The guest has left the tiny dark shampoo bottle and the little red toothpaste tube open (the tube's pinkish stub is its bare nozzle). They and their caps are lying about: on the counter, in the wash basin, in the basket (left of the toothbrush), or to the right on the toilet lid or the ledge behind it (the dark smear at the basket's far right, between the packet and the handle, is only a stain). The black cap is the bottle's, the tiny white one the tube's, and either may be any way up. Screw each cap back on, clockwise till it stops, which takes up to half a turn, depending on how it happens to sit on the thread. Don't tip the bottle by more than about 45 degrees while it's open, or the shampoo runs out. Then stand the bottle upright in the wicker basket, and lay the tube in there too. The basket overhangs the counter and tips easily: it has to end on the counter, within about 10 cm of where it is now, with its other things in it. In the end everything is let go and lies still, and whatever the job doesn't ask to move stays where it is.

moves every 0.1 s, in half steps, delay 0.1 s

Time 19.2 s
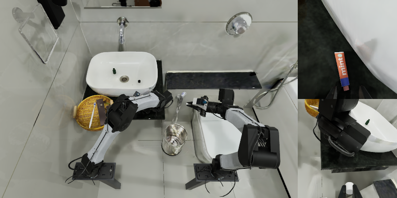C556 R550686367413533538524460589009 L484721394446563556552474581030

L482526509
L479524508
L481522507
L483520506
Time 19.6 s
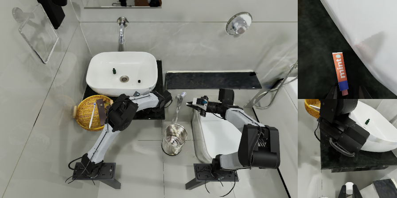C556 R550686367414533538524460589009 L484724395446563556553474581030

L484516503
L483514502
L483512502
L483512502
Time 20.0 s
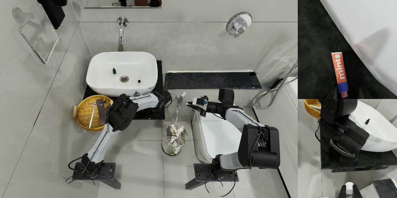C556 R550686367414533538524460589009 L484724395446563556553474581030

L483512502497498504491
L483512502497498504491
L485510501499500503483
L488508499498500501485
L495508498497500499488
